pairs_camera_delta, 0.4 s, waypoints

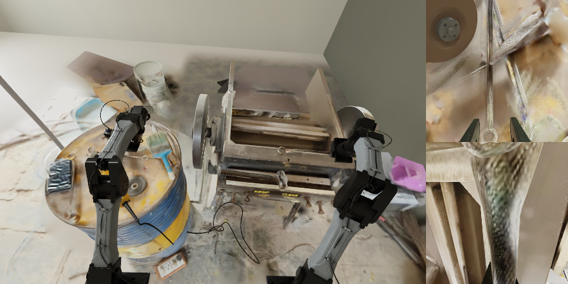R 536 56 907, 5 26 96, -10 96 -25, 11. L -391 23 945, -49 41 77, 9 -86 51, 32. Camera 838, 3 -64 -77

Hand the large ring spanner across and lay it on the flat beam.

R: position x=-11 y=+13 z=+8 rotation rx=-1.4 ry=-2.7 rz=+1.6 grip=-11 | L: position x=-9 y=+12 z=+12 rotation rx=-1.5 ry=-1.6 rz=+0.0 grip=-1
